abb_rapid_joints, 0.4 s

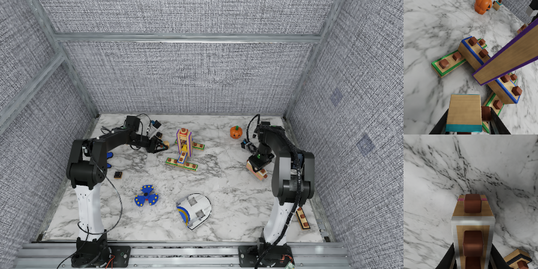R joints -4 110 82 -63 -1 -41, 348 -325 55, -3 0 -100, 61 -80 -2, 31. L joints -6 127 89 -28 54 31, 465 119 67, 16 -82 -54, -81 -43 41, 42. Camera -128 -60 869, 64 -1 -77, 0 -100 1
T_ROB_R: MoveAbsJ [-3.7,109.8,81.9,-63.4,-0.6,-41.1], vmax, fine, tool0;
T_ROB_R: g_MoveTo 31.0;
T_ROB_L: MoveAbsJ [-5.5,126.5,89.3,-27.7,53.6,31.2], vmax, fine, tool0;
T_ROB_L: g_MoveTo 42.0;

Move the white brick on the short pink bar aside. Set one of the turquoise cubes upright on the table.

T_ROB_R: MoveAbsJ [-1.4,106.4,73.8,-56.7,-0.2,-30.7], vmax, fine, tool0;
T_ROB_R: g_MoveTo 0.0;
T_ROB_L: MoveAbsJ [-8.0,121.1,88.7,-38.0,49.0,12.7], vmax, fine, tool0;
T_ROB_L: g_MoveTo 0.0;
